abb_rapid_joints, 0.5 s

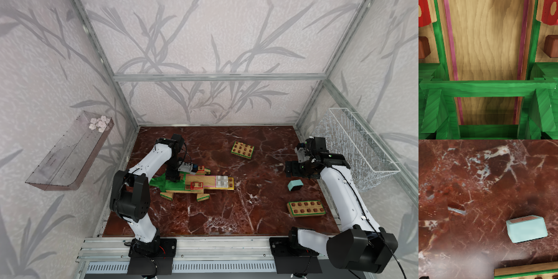R joints -7 70 67 -65 0 -2, 266 -337 190, 36 -3 -93, -9 -100 0, 88. L joints -15 99 78 -68 0 78, 303 225 105, 0 1 -100, -100 5 0, 67. Camera -116 56 886, 64 0 -77, -1 -100 -1
T_ROB_R: MoveAbsJ [-6.7,70.5,66.8,-65.2,-0.3,-1.6], vmax, fine, tool0;
T_ROB_R: g_MoveTo 87.6;
T_ROB_L: MoveAbsJ [-14.8,99.5,77.7,-68.1,-0.3,78.0], vmax, fine, tool0;
T_ROB_L: g_MoveTo 66.7;

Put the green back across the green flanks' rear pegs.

T_ROB_R: MoveAbsJ [-6.7,69.0,63.2,-65.1,4.5,16.2], vmax, fine, tool0;
T_ROB_R: g_MoveTo 87.2;
T_ROB_L: MoveAbsJ [-14.4,99.0,76.7,-67.4,0.1,78.3], vmax, fine, tool0;
T_ROB_L: g_MoveTo 88.0;
